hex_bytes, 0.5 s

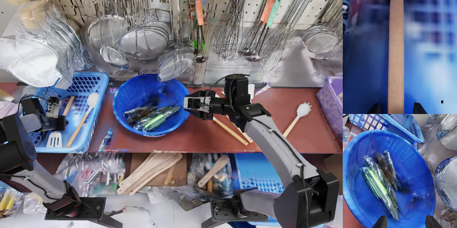R 71 571 433, -81 42 40, 8 -61 79, 45. L -500 802 487, -2 83 56, 100 2 0, 37. Camera 825, 1 83 56, 100 -2 0

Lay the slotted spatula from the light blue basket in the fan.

80180280380080080082181E7FC7F780A80E80FFFF
